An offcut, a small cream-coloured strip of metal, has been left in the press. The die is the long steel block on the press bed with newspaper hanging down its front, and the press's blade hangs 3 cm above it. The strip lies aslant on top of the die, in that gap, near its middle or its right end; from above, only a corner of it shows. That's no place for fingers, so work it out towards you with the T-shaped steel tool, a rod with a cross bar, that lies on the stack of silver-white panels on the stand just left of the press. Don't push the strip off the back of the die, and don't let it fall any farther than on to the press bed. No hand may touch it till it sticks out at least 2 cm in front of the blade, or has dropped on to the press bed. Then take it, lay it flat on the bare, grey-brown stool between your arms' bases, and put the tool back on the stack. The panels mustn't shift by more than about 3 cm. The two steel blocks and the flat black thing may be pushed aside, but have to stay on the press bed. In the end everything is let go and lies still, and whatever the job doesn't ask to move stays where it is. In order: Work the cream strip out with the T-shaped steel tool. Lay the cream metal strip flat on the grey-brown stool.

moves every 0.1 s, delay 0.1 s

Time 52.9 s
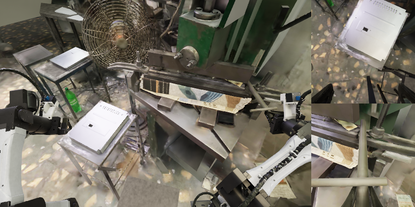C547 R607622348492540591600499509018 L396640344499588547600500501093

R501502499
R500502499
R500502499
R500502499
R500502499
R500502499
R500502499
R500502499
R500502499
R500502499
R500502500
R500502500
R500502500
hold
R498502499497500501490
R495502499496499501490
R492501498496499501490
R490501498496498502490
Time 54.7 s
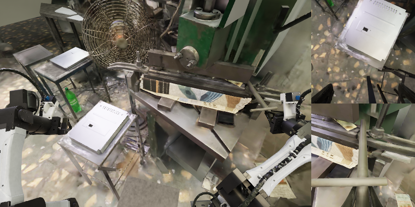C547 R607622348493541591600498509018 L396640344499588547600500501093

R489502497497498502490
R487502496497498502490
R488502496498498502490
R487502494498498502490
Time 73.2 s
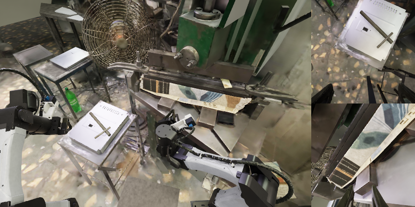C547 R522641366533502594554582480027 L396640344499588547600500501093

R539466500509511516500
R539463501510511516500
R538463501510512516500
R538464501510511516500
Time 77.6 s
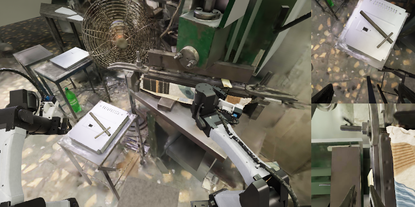C547 R575617375579502562497600500021 L396640344499588547600500501093

R504509508503503497500
R503507509501503498500
R503509508499503498500
R505511508498503498500
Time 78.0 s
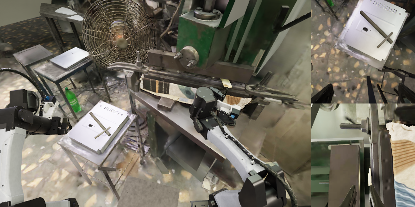C547 R574618377579497561500600505021 L396640344499588547600500501093

R506512509497503499500
R506513511496503499500
R505512510496503499500
R504509508497502499500
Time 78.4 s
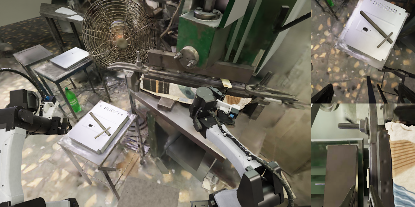C547 R575620378580497560501600504021 L396640344499588547600500501093

R503505505
R503503504
R503503504
R503504504
R502503504
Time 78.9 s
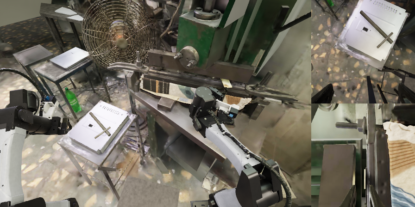C547 R576621379581498559501600502021 L396640344499588547600500501093

R501501502
hold
hold
hold
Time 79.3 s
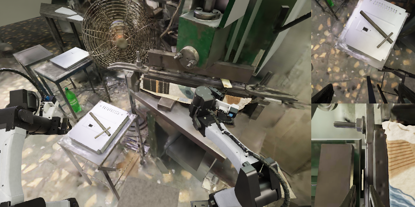C547 R576621380581498559501600502021 L396640344499588547600500501093

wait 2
R502500504
R504500508
R505500512
R504502513
R503502514
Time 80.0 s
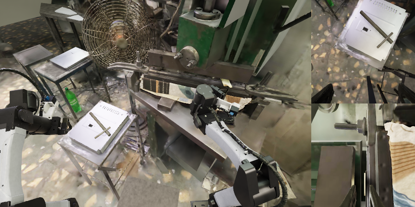C547 R578621382582498557501600502021 L396640344499588547600500501093

R503502514
R504502515
R504502514
R502503511500498500479
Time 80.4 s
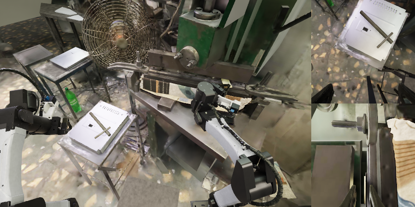C547 R580621385583498556502600502021 L396640344499588547600500501093

R499502507500498501479
R497502505500498501494
R497501504
R498502504
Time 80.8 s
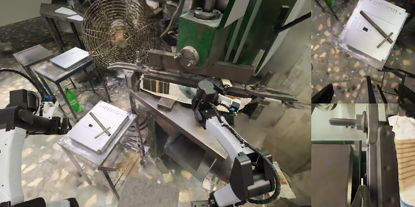C547 R581621386583498556502600501001 L396640344499588547600500501093

R498502503
R498499497
R498496489
R498495478
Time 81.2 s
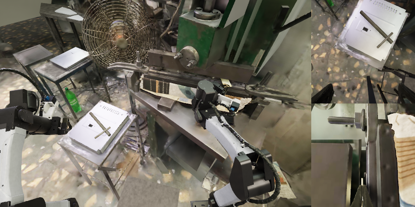C547 R580621387582499557501600500002 L396640344499588547600500501093

R500494468
R500495459501497500499
R500497456501495500499
R501500454500491500499
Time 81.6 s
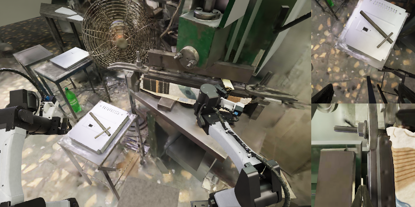C547 R581620377581498559501600502002 L396640344499588547600500501093

R500501455500488499499
R499502471499490499499
R497504476498490499499
R495507481497489499499
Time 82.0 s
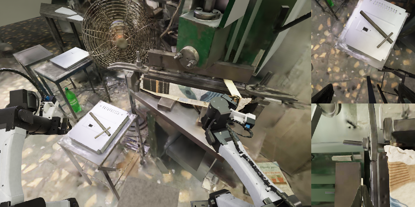C547 R583617365576497565500600505002 L396640344499588547600500501093

R496511479496489498499
R497507483498492499499
R497505486498493499499
R497508490497493499499
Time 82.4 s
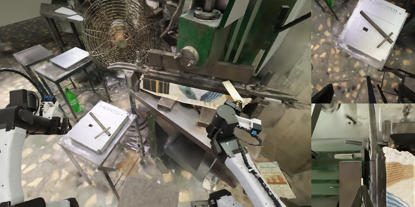C547 R583617359570497571500600504002 L396640344499588547600500501093

R497509489497493499499
R498507488498494499499
R498506489499495500499
R499508491498496500499
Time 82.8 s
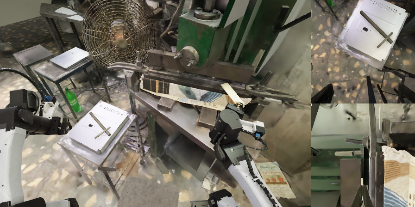C547 R582618355566497575500600503002 L396640344499588547600500501093

R499508491498496500499
R499508491498496499499
R500507494499497499499
R500507496
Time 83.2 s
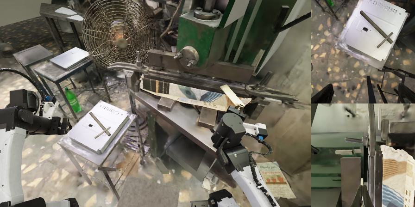C547 R582618353563498578500600503002 L396640344499588547600500501093

R500507499
R500506499
R500506499
R500506498
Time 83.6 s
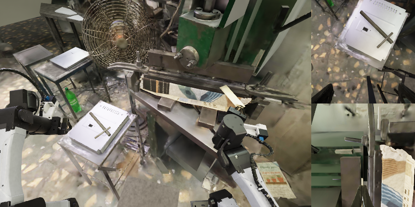C547 R582619353562498578500600502002 L396640344499588547600500501093

R501504498
R501500498
R500498499
hold
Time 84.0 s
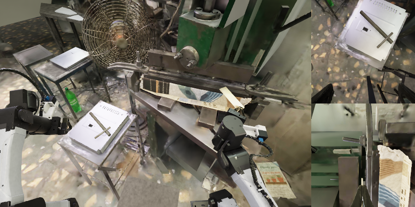C547 R582620352562498578501600501002 L396640344499588547600500501093

hold
hold
R488504494499493501499
R475509488498486501499
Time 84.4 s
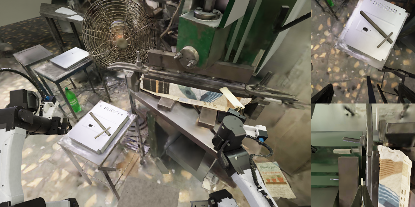C547 R582620352562498579501600501002 L396640344499588547600500501093

R465514483496480500499
R462519482494477500499
R463524485491477498499
R462528487489477497499
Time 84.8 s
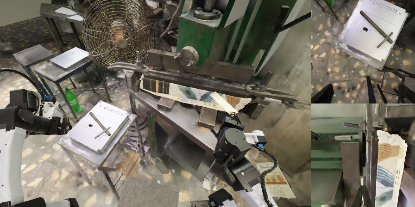C547 R571621345542498591500600502002 L396640344499588547600500501093

R461531488488477496499
R462531486488477495499
R464531485488478494499
R465531485488478494499
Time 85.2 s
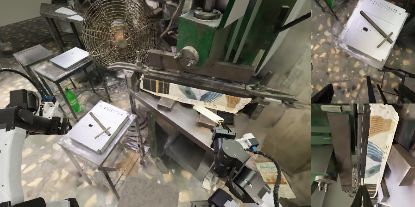C547 R558628341516505599505600494002 L396640344499588547600500501093

R465532485488478493499
R466532484488479493499
R466532484489479493499
R467531483489479493499
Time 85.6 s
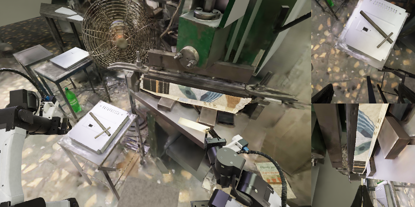C547 R547635336494513599514598488002 L396640344499588547600500501093

R468532483489480492499
R468531482489480492499
R468531482489481492499
R468532482489481492499
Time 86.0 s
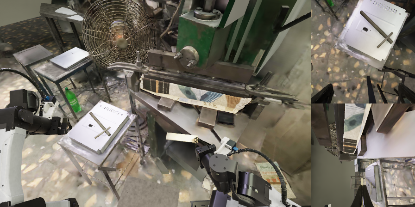C547 R536643331472523593524596484002 L396640344499588547600500501093

R468534482489482492499
R467535482489481492499
R468535481488481493499
R468534480488481493499
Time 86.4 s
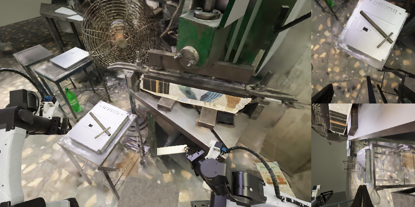C547 R526652325456534583535592481002 L396640344499588547600500501093

R468534479488481494499
R468535479487480494499
R468534479487480495499
R467531479487480497499
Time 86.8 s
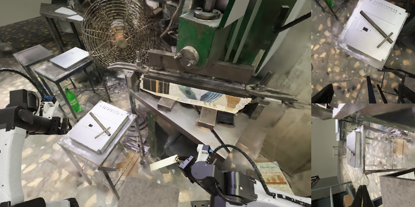C547 R517663319445547569546586478002 L396640344499588547600500501093

R466530480487480499499
R466529481487480500499
R466528481487479501499
R466527480487479502499
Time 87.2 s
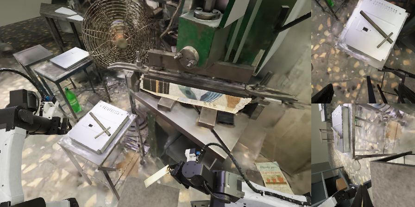C547 R508676313436560547557579476002 L396640344499588547600500501093

R466526479487478503499
R466526479487478504499
R467525479487479505499
R468524479487479506499
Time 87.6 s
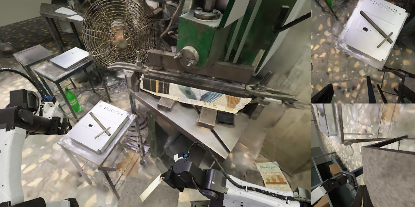C547 R501687308431567527563574476002 L396640344499588547600500501093

R469523479487479507499
R470523479486479507499
R470522479487478509499
R471522478487478510499
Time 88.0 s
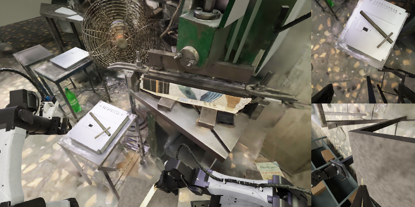C547 R493701301430571499569568476002 L396640344499588547600500501093

R473520479488478511499
R475515481490480512499
R478507485493484512499
R483505489496489511499
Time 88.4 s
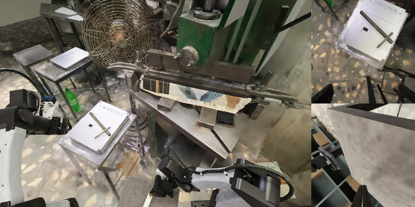C547 R488710296429567477570568479002 L396640344499588547600500501093

R487505492498494508499
R490507493499496506499
R492507495499498504499
R493506495499498503499
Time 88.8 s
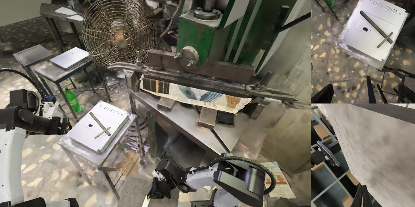C547 R486713294427563474568571481002 L396640344499588547600500501093

R494506495
R495506495
R497508495
R498508496
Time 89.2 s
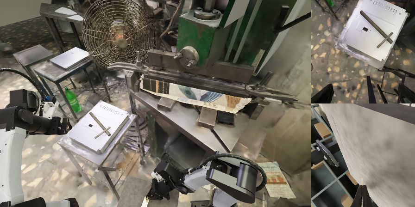C547 R485715294426562473567573483002 L396640344499588547600500501093

R498507497
R498504497
R499502497
R500502497
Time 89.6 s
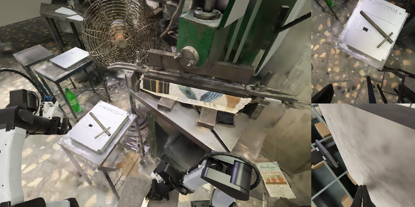C547 R484716294425561473566573483002 L396640344499588547600500501093

R500502497
R500502497
R500501497
R500501498
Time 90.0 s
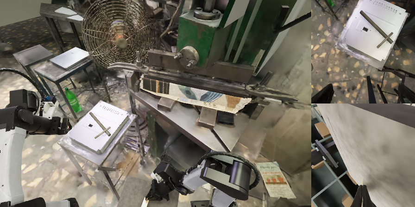C547 R484717293426561473566573482002 L396640344499588547600500501093

hold
hold
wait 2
R500500500500500500514
R500500500500500500513
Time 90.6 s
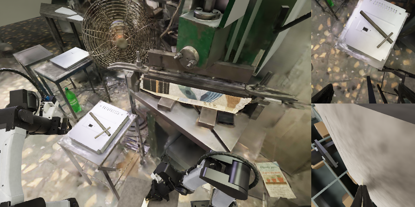C547 R484717293426561472566572481004 L396640344499588547600500501093

R500500500500500500510
hold
hold
hold
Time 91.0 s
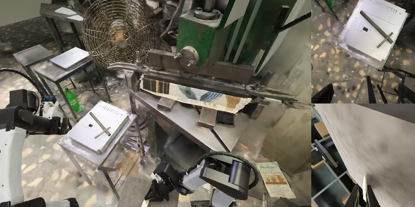C547 R484717293426561472566572481014 L396640344499588547600500501093

R507499502
R513498505
R520495507500500500506
R524492508501500500506
R521481505502499501507
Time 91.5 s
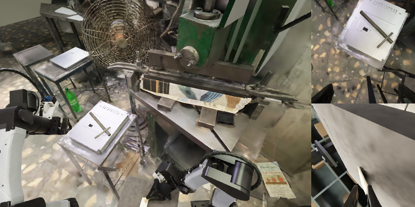C547 R487716295425561472566572480017 L396640344499588547600500501093

R519474501
R517463499500498499506
R517457499499498497500
R515452500498498496506
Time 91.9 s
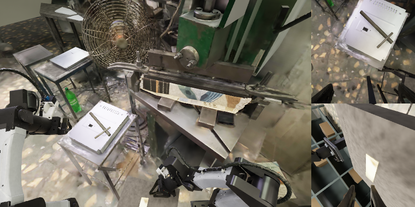C547 R491706297423558474563576482025 L396640344499588547600500501093

R517452499497498495500
R517472495496499493500
R516491492495499493500
R513504492495499494500
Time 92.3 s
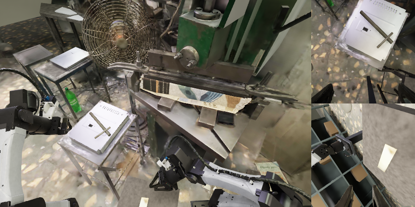C547 R493691298423558474563576483029 L396640344499588547600500501093

R509504495497499496500
R506501498
R504500499
R503498500
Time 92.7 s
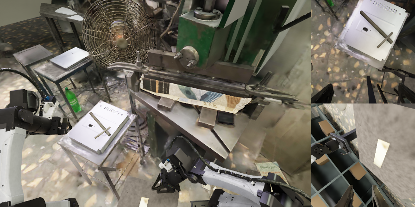C547 R495693297426560471566573481029 L396640344499588547600500501093

R501497501
R500496501
R499496501
R498496502
